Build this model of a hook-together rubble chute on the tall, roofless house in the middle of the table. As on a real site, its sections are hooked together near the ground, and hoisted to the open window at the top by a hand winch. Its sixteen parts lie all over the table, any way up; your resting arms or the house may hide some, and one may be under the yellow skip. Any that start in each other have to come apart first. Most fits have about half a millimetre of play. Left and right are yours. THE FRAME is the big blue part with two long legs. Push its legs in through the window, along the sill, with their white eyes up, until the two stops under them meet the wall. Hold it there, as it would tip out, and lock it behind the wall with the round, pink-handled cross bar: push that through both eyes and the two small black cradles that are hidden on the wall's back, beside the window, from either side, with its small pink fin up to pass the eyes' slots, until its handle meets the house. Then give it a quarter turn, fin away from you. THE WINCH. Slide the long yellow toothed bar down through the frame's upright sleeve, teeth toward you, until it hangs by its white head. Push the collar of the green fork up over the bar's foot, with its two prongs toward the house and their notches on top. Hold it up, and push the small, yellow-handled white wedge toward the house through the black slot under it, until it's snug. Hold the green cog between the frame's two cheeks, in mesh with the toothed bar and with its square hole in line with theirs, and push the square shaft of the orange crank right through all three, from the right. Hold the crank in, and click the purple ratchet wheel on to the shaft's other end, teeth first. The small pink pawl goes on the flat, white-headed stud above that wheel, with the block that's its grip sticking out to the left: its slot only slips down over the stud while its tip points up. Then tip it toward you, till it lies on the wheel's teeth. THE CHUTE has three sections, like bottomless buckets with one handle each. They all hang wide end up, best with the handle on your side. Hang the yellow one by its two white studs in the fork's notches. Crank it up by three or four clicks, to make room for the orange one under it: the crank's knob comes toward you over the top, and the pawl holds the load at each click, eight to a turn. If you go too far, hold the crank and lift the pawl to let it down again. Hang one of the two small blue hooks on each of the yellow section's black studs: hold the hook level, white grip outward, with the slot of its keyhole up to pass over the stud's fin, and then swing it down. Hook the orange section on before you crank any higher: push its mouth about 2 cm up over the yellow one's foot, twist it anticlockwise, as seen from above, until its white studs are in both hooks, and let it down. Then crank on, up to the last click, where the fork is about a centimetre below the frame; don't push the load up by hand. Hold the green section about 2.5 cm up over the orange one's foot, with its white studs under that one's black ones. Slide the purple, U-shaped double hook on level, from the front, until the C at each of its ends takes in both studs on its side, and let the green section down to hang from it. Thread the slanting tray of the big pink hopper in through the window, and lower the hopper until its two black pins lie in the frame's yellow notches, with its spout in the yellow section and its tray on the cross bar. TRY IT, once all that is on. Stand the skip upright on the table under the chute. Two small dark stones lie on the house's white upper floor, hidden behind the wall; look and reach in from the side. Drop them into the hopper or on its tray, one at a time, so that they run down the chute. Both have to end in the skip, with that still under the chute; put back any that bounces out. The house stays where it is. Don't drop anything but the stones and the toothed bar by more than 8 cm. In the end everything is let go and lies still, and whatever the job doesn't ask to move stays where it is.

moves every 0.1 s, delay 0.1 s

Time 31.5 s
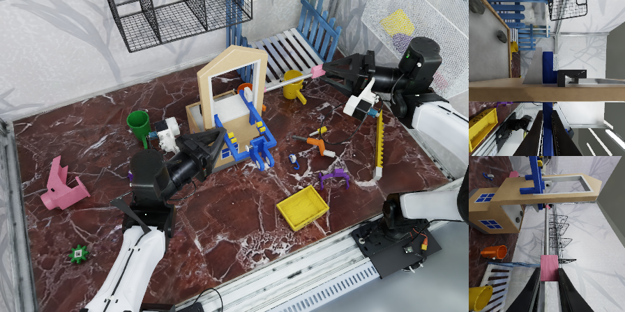C559 R545643386401500517500400501026 L490649350569500573500400500013

R499498501
R500498501
R500498501
R500497501
R500497501
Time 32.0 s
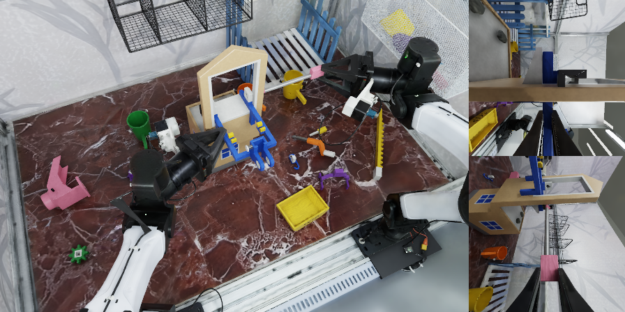C559 R544643386401500517500400501026 L490649350569500573500400500013

R500497501
R500498501
hold
hold
hold
